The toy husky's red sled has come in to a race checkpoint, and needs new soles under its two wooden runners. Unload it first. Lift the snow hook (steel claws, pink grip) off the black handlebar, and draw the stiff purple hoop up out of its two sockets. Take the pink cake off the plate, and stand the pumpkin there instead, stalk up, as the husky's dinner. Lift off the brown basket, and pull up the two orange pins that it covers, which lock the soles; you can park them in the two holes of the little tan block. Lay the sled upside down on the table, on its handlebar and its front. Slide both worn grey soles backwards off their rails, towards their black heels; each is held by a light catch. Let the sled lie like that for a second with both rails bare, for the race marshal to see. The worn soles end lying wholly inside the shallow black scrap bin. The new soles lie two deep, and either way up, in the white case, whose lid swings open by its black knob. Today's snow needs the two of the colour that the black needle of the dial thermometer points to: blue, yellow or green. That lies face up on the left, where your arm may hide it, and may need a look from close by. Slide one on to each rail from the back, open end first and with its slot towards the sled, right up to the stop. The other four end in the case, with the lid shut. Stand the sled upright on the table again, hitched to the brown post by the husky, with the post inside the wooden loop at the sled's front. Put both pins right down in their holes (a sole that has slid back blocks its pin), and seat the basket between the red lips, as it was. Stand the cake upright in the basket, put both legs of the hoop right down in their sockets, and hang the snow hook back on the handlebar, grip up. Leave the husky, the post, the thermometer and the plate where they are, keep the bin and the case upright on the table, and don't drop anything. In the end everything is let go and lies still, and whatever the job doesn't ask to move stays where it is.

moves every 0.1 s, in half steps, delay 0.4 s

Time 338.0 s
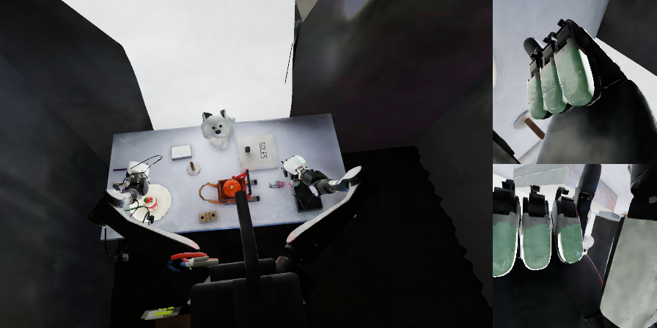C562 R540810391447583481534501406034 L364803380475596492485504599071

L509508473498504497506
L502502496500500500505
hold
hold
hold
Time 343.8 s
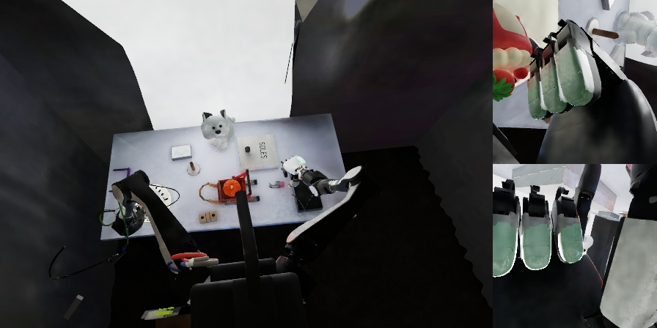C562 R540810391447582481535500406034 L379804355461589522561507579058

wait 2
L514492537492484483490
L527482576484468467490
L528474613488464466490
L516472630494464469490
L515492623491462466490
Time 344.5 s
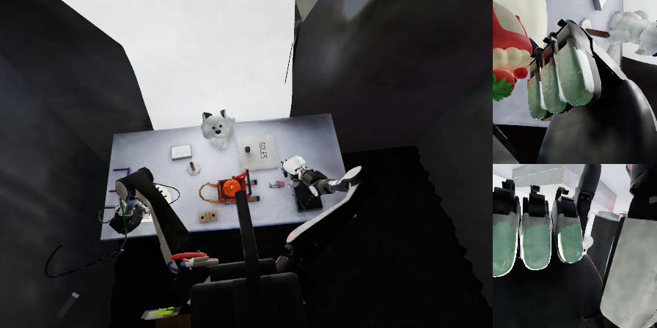C562 R540810391447582481535500406034 L380801356463591520560507580058

L519510618487460464490
L523530617486460463490
L528542616486460463490
L527558606486464466490
L530568596486470470490
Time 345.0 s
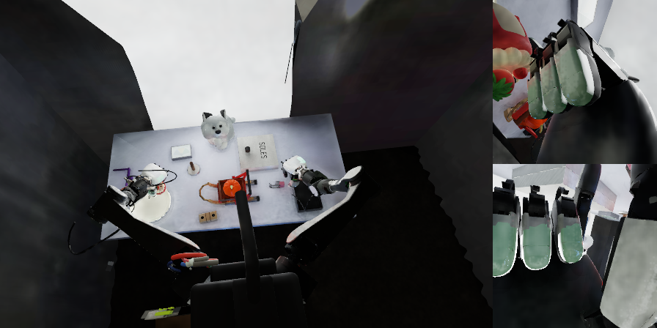C562 R540810391447582481535500406034 L388799378492600498534504594057

L520568561493484485490
L511562530
L509538505
L506516501
L501504502500500500540
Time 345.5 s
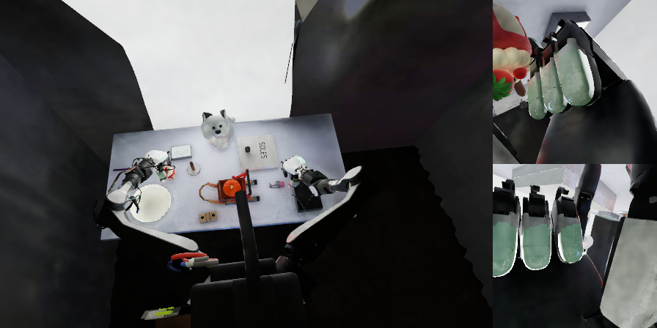C562 R540810391447582481535500406034 L393807399524596488506511599057

L498500501500500500540
L498500501500500500532
L498500501500500500518
L500500503500500500511
L501500502500500500507
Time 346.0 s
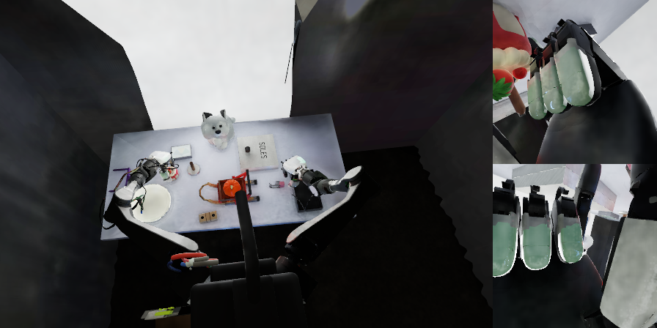C562 R540810391447582481535500406034 L394815402525596488505511599066

L501500502500500500505
hold
hold
hold
hold
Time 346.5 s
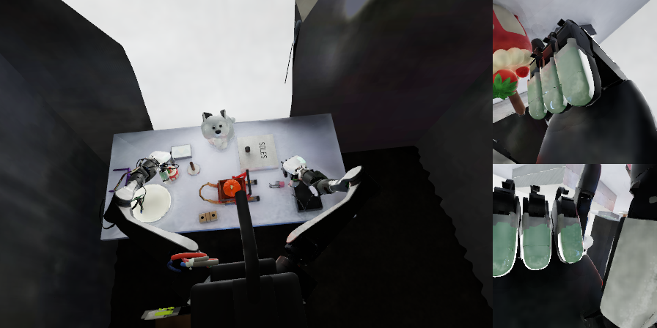C562 R540810391447582481535500406034 L394815402525596488504512599087

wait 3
L496474501
L492446503
L488428507
L482424506
L509436495505498503500
L536448487505496503500
L570456473501494502505
L591462467501496502505
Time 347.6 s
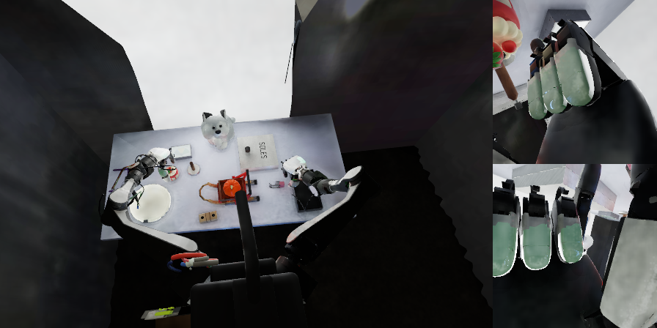C562 R540810391447582481535500406034 L395806403526596487505512599087

L604462461501496502505
L609464457501494502505
L613470456501494502505
L611474456500494503505
L613478456500496503505
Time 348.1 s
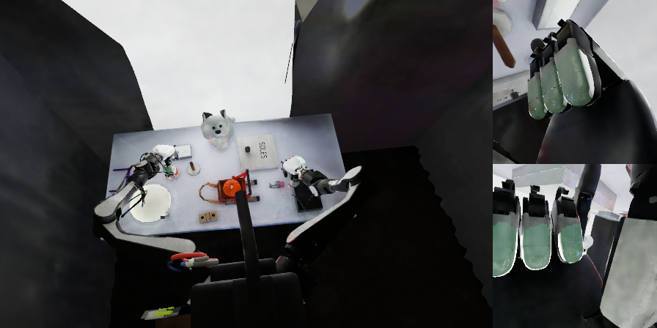C562 R540810391447582481535500406034 L406795399523597490500510599089

L616482457500496503500
L623488456502498503505
L625494455501498504500
L626500454500498503500
L628502452500498503500
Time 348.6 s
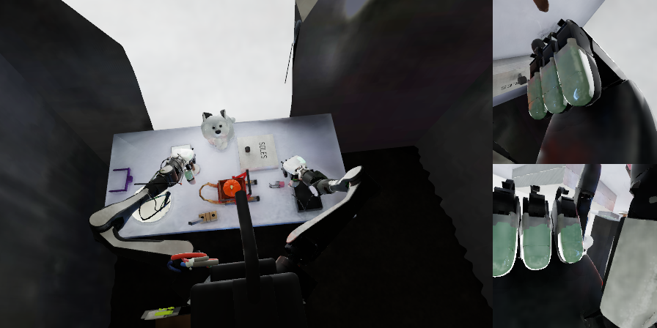C562 R540810391447582481535500406034 L428789392522597493493509599090

L628508452501500504500
L628514452500500503500
L588512466
L545508480498506501500
L511502494
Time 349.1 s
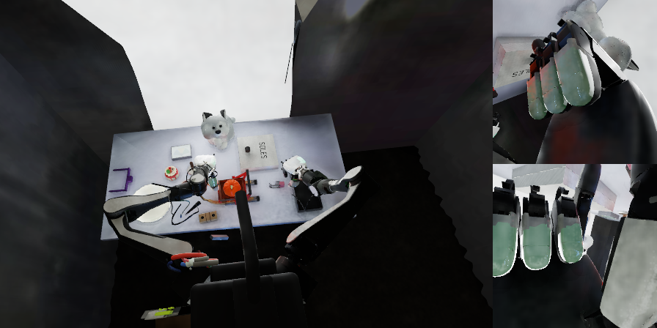C562 R540810391447582481535500406034 L456788382519598496485507599092

hold
hold
hold
L496502498
hold
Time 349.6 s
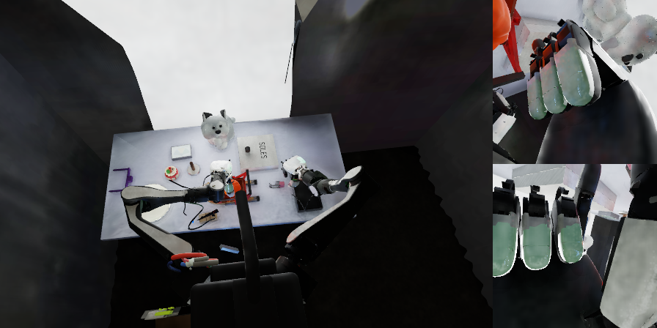C562 R540810391447582481535500406034 L470789377519598496487507599092

hold
L502526499
L503552498
L505568493
L508568491
L509544495
L505520496498502501460
L504504499500500500460
L503502498499500498461
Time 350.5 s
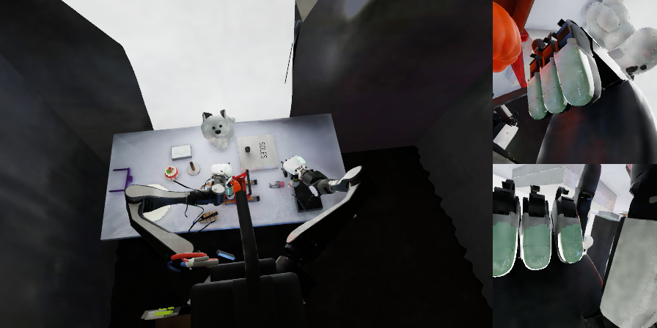C562 R540810391447582481535500406034 L470798377518598497485506599092

L503504498499500498476
L503504498497500500477
L502504496497502500477
L502502496
L502502496
